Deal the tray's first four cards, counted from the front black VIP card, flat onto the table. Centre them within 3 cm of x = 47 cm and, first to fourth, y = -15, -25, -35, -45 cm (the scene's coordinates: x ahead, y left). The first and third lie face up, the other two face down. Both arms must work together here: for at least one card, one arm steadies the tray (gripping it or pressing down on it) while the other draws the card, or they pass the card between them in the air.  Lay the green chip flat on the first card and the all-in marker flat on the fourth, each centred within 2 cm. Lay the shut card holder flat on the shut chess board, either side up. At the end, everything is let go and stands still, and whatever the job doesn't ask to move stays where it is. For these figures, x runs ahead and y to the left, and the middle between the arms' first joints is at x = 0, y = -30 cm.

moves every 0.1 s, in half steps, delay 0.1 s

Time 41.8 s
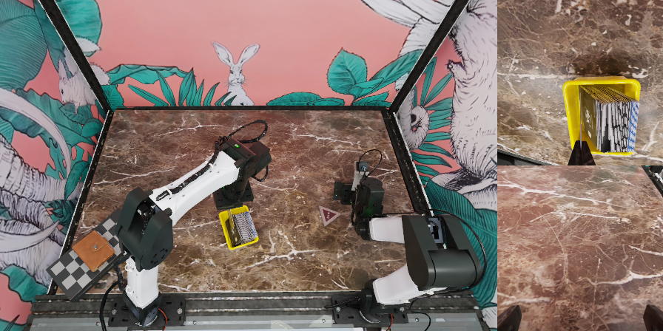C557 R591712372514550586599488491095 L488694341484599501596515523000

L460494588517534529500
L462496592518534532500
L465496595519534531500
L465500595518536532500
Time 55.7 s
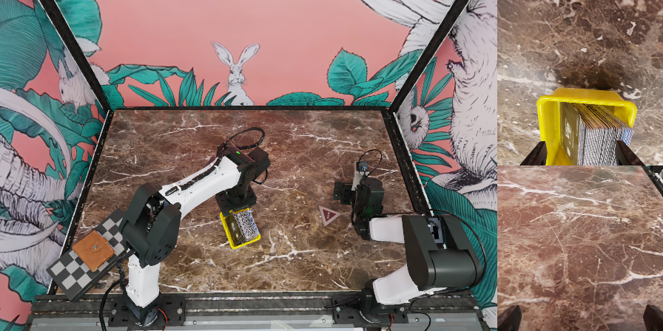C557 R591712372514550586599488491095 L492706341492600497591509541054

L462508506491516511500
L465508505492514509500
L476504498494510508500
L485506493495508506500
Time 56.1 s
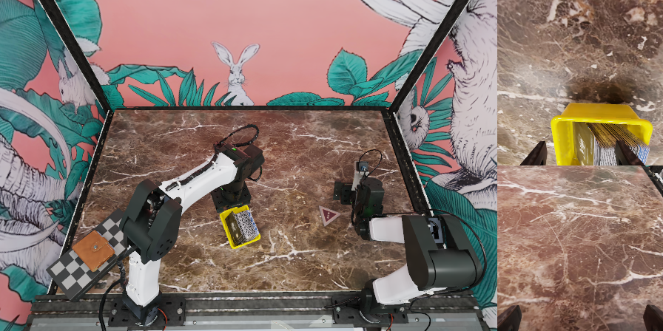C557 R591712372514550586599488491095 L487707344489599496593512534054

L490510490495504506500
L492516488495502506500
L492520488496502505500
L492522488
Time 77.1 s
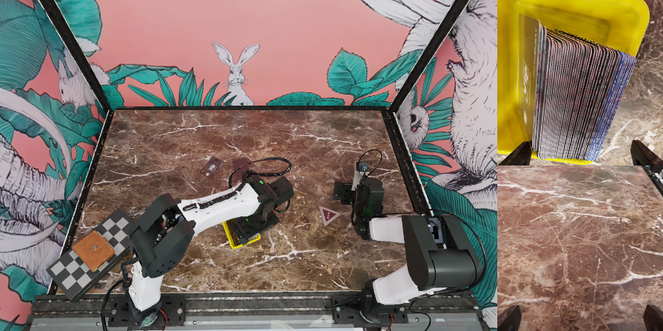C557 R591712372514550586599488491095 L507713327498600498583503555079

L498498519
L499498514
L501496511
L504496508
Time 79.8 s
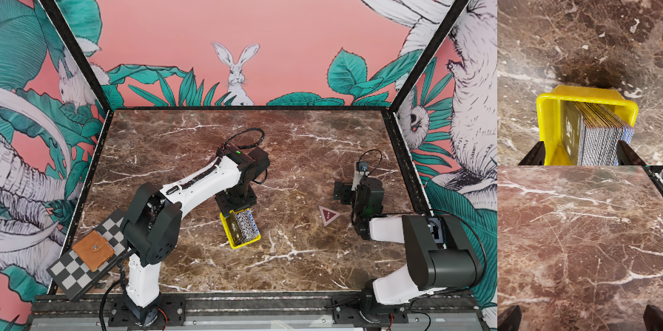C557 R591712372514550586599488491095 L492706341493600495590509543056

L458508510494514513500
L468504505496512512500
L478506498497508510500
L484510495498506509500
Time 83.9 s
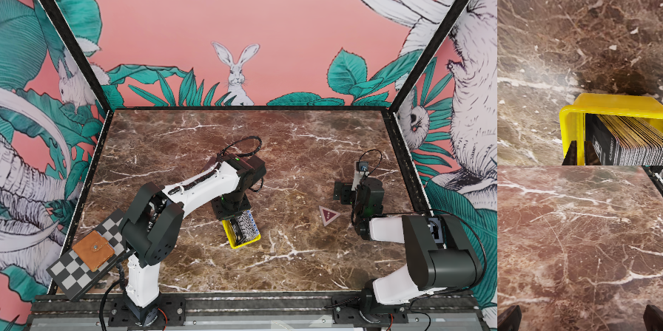C557 R591712372514550586599488491095 L486711337485599493592517535006

L509508489
L508506493
L507504495
L507504498
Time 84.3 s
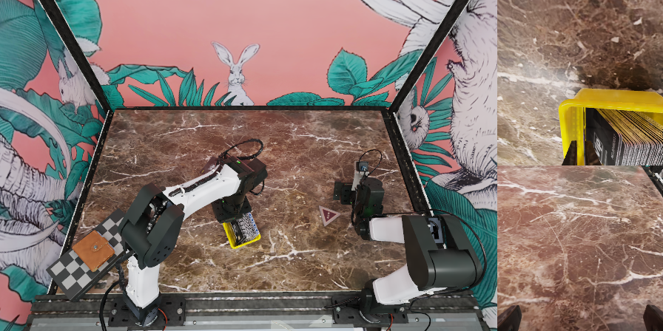C557 R591712372514550586599488491095 L487711336484599493592517535006

L507502495
L507502495
L505502497
L505502497
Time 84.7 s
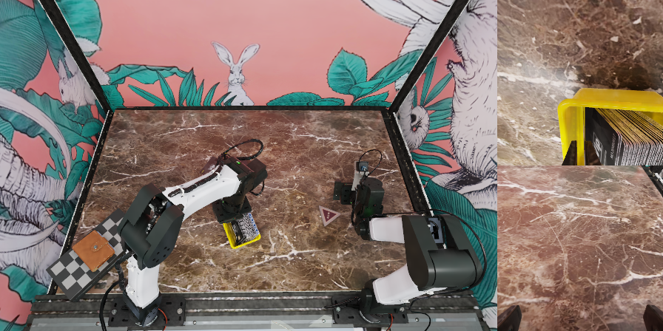C557 R591712372514550586599488491095 L487711336485599494592516536006

L504502498
hold
hold
hold
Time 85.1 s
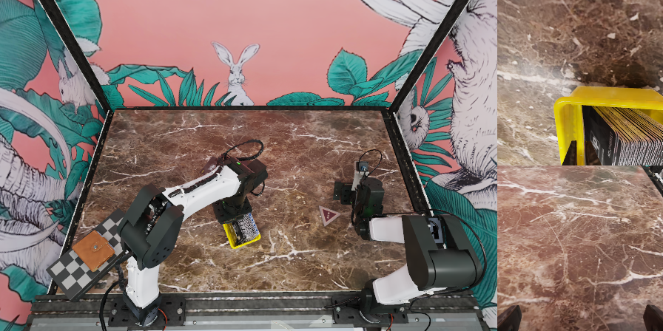C557 R591712372514550586599488491095 L488712335486599494592515536006

hold
L499500502499500502493
L499500502499500502493
L499498502
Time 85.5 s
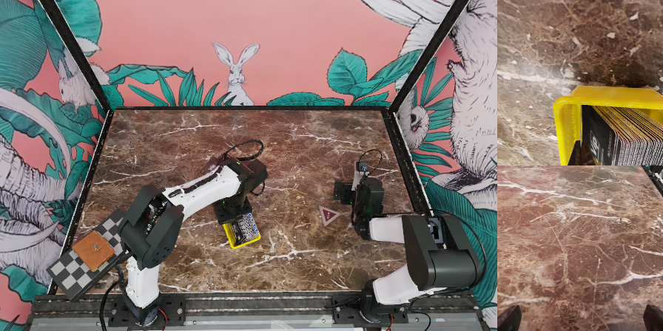C557 R591712372514550586599488491095 L488712335486599494592515536000

hold
L499492502
L499486502
L499444502
L499404502
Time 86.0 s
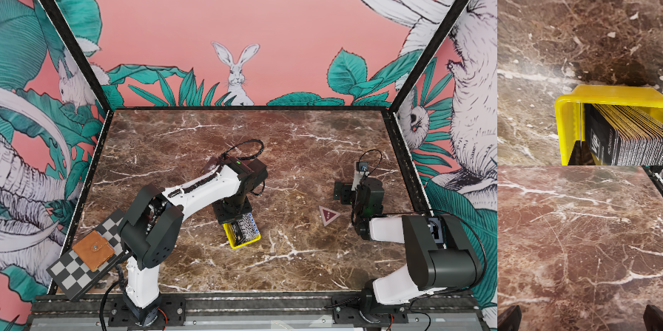C557 R591712372514550586599488491095 L488710335486599493592515536000

L498416499
L491446492
L484480485496500505500
L489496488496500505500
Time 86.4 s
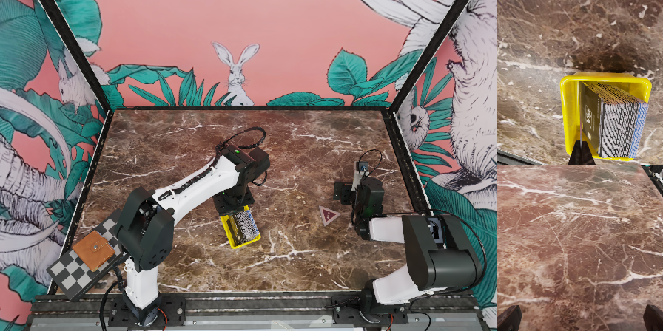C557 R591712372514550586599488491095 L489700336487599494592514536000

L494496495
L495496496
L497498497
hold
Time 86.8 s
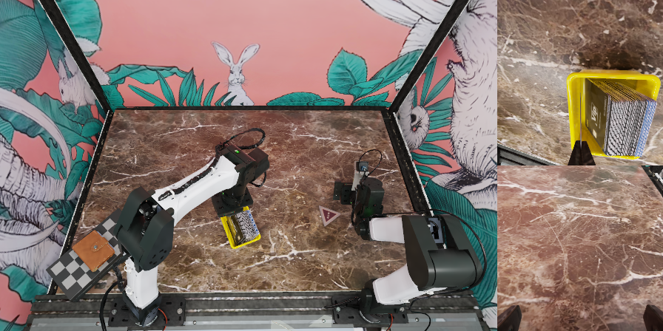C557 R591712372514550586599488491095 L488699336486599493592515536000

hold
hold
L507482513507516503500
L516466525512530507500
L526462544520544511500
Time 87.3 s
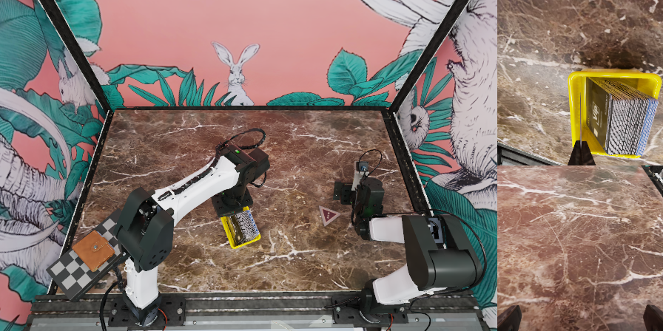C557 R591712372514550586599488491095 L488698336486599495593515534000

L532474556522550515500
L530498562518552522500
L530514568517552527500
L532518572519554528500
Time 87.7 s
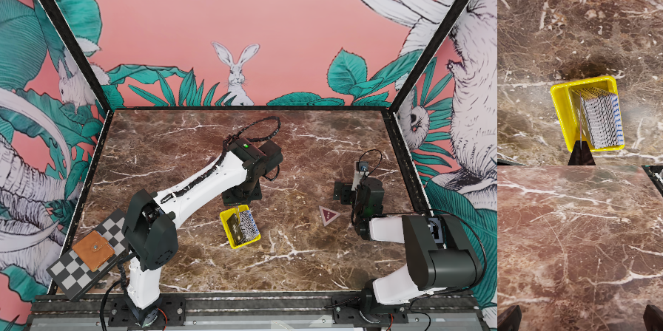C557 R591712372514550586599488491095 L495691343484598510598514515000

L532516575521554528500
L535514577523554526500
L540516581523554526500
L543518584523554526500
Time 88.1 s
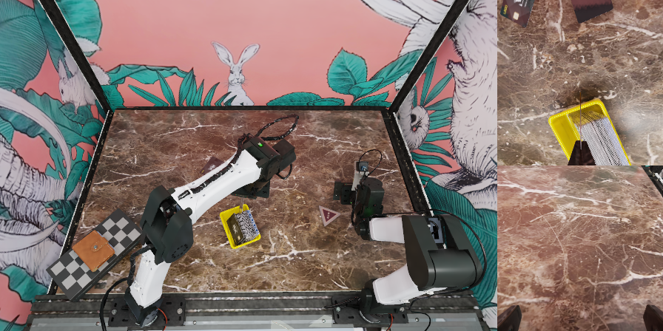C557 R591712372514550586599488491095 L500692351478595522597524492000

L546522586524554527500
L546524586523554529500
L548524587523554529500
L551524587523554529500
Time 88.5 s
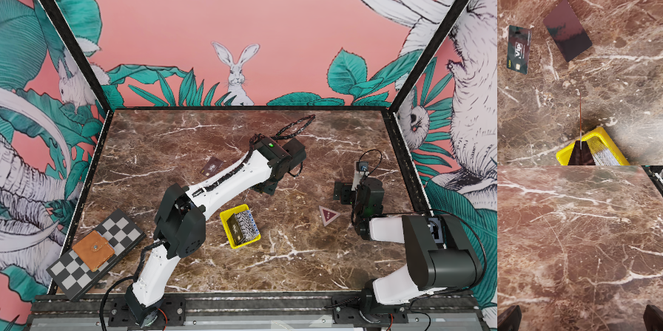C557 R591712372514550586599488491095 L505693360475590535588536470000

L551524587523554529500
L553524587520554529500
L555526588520554529500
L552530588519552531500
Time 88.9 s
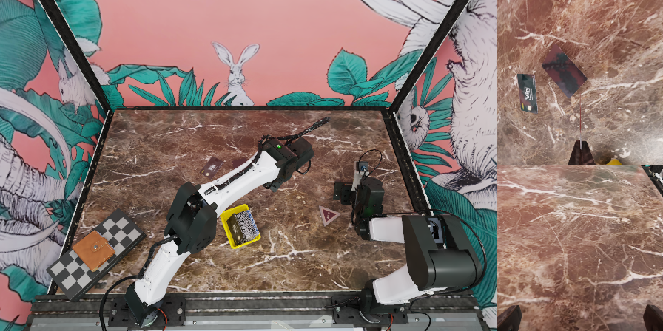C557 R591712372514550586599488491095 L511696370476585547573548452000

L548532587518552532500
L548534587516552531500
L546536586516552531500
L547540582516552528500
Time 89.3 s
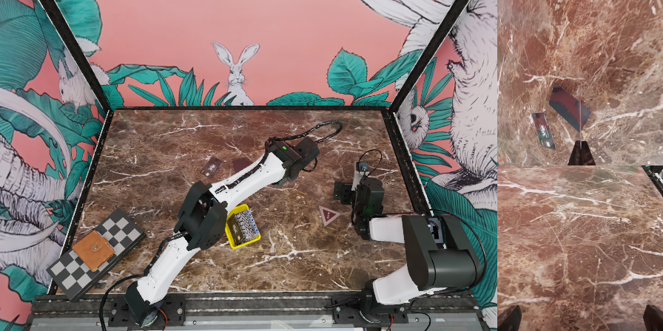C557 R591712372514550586599488491095 L518700378478580556551559437000

L543540578516548525500
L533532568515536520500
L525536558515530517500
L518540551513526516500
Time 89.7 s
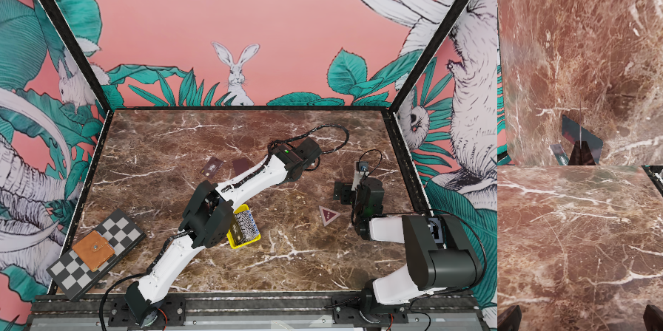C557 R591712372514550586599488491095 L523704384483576562528564429000

L513544544512524514500
L510544542510520510500
L510538539511516509500
L510530536510510503500
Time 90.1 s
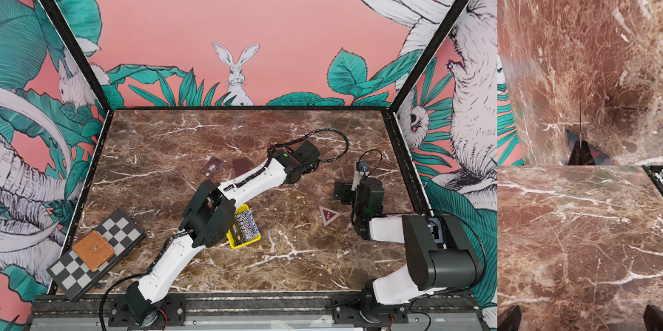C557 R591712372514550586599488491095 L525709387486575565514566426000

L509530533510506500500
L507534529508502499500
L504534527508500499500
L503532525507498498500
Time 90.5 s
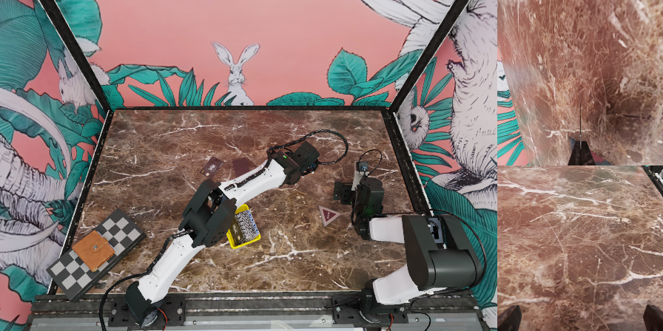C557 R591712372514550586599488491095 L526710388487574566510567427000

L503532525507498498500
L501530524507498498500
L501530524507498498540
L501530524506498499540
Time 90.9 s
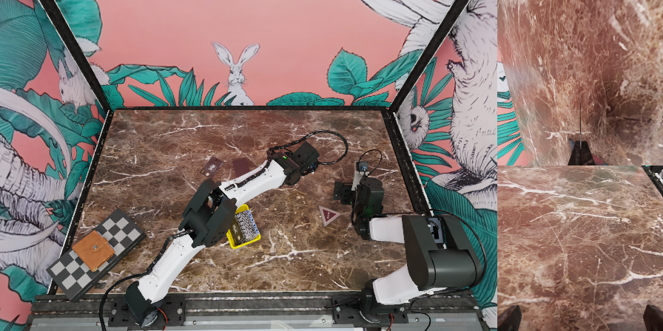C557 R591712372514550586599488491095 L526711388488574567510568427007

L501524521506498499533
L502512517506498499509
L504496511507500498505
L505488507
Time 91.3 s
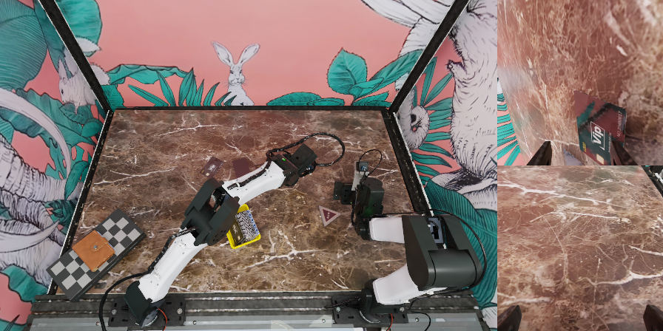C557 R591712372514550586599488491095 L525716390487573567510568428046

L503490503
L500490500
L501492498
L500492497
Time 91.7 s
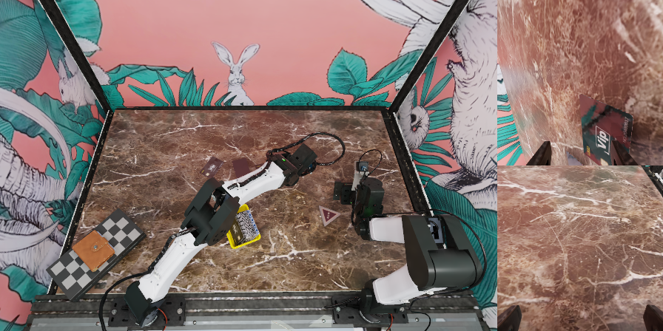C557 R591712372514550586599488491095 L526715391487572569511570429047

L500492497
L500494497
L501492498
L501490498
L501490498
L501490498
L501490498
L501492498
L500492500
L500492500
L500492500
L506472477
L514452454
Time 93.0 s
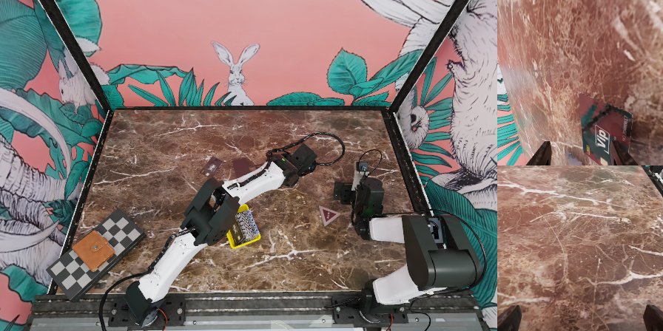C557 R591712372514550586599488491095 L525715391487572568511570429047

L504452444498486493532
L500464439494472485532
L488488442491458482517
L477500446489450481500
